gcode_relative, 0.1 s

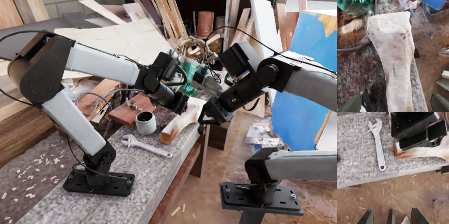R 120 -69 188, 32 54 -78, 86 -51 0, 44. L 272 28 129, 62 -33 -71, -50 -86 -4, 80. Camera -402 -12 545, 83 8 -55, 10 -99 0

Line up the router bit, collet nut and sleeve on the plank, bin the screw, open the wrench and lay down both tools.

T1 G91 G1 X0.0 Y0.0 Z0.0 A0.0 B0.0 C0.0 S43.5
T2 G91 G1 X0.4 Y-0.2 Z-0.2 A-0.1 B0.1 C0.1 S80.0
